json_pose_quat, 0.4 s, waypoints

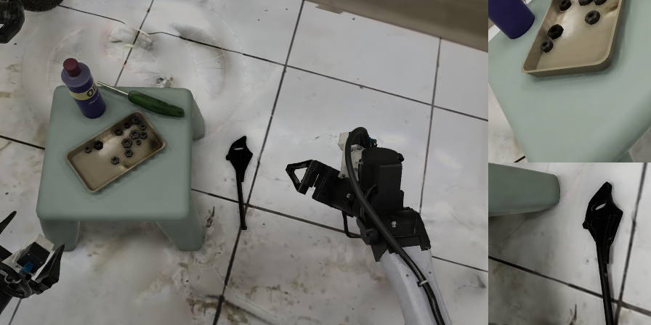R 346 -202 222, 59 49 -65, -6 -77 -63, 92. L 228 284 253, 87 -34 -36, -49 -70 -53, 92. Camera 29 -3 1071, 38 -8 -92, -3 -100 8
{"right": {"position": [0.346, -0.202, 0.222], "rotation": [0.312, -0.898, 0.129, -0.282], "gripper": 0.092}, "left": {"position": [0.228, 0.284, 0.253], "rotation": [0.065, -0.730, 0.383, -0.563], "gripper": 0.092}}

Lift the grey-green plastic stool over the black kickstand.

{"right": {"position": [0.366, -0.128, 0.197], "rotation": [0.463, -0.829, 0.186, -0.253]}, "left": {"position": [0.216, 0.245, 0.223], "rotation": [0.095, -0.532, 0.534, -0.651]}}
